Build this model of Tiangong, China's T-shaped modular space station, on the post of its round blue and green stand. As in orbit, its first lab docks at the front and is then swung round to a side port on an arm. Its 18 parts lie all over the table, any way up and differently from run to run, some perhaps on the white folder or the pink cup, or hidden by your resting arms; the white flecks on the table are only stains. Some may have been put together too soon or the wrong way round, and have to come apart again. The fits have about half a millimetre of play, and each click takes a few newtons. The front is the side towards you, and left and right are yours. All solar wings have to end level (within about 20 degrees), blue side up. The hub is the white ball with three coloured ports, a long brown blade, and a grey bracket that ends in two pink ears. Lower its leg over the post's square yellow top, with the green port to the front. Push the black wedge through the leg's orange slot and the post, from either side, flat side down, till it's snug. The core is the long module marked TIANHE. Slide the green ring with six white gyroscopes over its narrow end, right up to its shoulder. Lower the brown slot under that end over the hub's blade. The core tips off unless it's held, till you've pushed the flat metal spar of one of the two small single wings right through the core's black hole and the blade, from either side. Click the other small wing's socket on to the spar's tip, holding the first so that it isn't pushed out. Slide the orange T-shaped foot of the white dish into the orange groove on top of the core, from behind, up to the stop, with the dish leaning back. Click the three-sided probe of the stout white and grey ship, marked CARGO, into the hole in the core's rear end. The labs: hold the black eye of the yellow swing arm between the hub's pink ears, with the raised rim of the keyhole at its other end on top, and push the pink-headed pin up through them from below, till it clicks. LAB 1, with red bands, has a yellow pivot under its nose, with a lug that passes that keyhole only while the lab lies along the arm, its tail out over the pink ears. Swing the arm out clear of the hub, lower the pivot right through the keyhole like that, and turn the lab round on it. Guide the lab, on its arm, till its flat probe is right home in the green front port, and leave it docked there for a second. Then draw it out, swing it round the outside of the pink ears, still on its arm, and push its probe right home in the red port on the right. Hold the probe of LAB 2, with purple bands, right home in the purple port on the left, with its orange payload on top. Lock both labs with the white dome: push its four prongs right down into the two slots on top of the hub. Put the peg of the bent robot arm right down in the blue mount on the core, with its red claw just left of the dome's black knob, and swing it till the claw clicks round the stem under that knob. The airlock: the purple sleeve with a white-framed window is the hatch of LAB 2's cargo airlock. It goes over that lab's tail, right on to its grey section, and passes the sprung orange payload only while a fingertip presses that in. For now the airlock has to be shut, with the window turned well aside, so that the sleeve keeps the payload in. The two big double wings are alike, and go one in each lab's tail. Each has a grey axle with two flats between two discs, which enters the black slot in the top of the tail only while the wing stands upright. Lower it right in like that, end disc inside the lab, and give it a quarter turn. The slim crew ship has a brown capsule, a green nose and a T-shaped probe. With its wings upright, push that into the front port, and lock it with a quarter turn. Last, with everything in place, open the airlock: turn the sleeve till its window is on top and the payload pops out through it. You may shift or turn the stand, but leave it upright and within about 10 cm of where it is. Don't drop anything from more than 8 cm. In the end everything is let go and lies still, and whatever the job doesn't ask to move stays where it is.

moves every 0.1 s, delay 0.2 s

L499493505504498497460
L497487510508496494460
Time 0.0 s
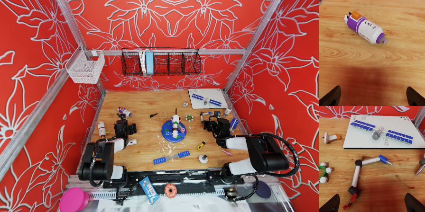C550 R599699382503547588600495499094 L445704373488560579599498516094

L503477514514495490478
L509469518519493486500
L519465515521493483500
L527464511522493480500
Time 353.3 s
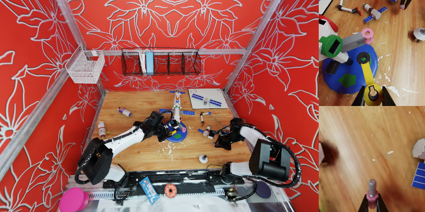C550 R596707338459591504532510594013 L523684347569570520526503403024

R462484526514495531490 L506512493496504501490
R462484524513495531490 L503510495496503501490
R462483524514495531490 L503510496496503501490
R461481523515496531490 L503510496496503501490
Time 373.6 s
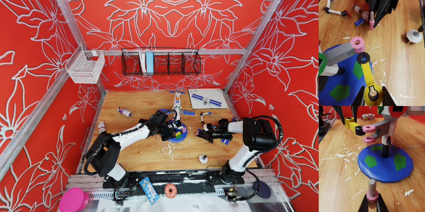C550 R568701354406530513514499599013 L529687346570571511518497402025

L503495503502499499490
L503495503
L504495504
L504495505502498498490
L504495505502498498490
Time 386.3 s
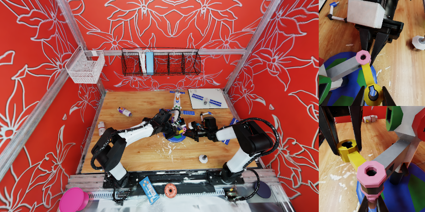C550 R545700355405531510512504599013 L534687349571569513518500402025

R501515500499502498490
R501515499498502497490
R501514499498502497490
R502514499498503497490
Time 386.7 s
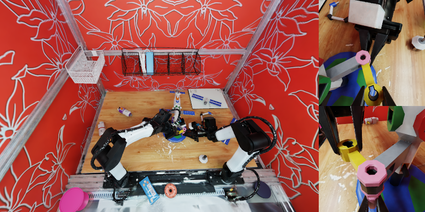C550 R545700356405529509510503599013 L534687349571569513518500402025

R502514499498503497490
R501514499497503497490
R501513499497502497490
R501508500498501497490
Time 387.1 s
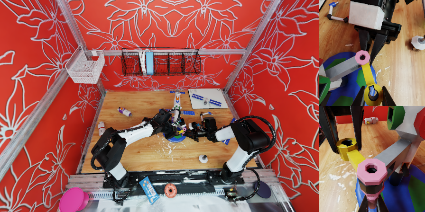C550 R545701356405529510511503599013 L534687349571569513518499402025

R500503499
hold
hold
R499499499
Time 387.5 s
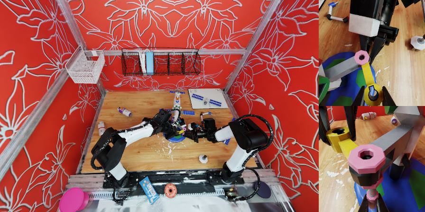C550 R545704356406532511514505599013 L534687349571569512518499402025

R499498499
R499498500
R499497501
R500497501
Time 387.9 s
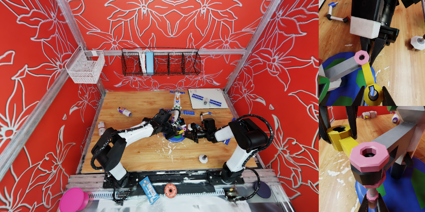C550 R545705355406533510513506599013 L534687349571569512518499402025

R499496502
R499496502
R499496502
R500497501
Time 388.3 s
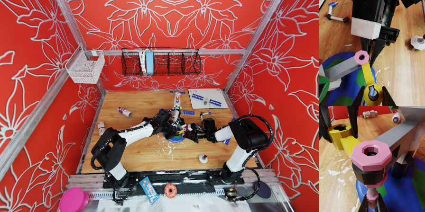C550 R545705355406533510513506599013 L534687349571569512518499402025

R500497501
R500498501
hold
hold
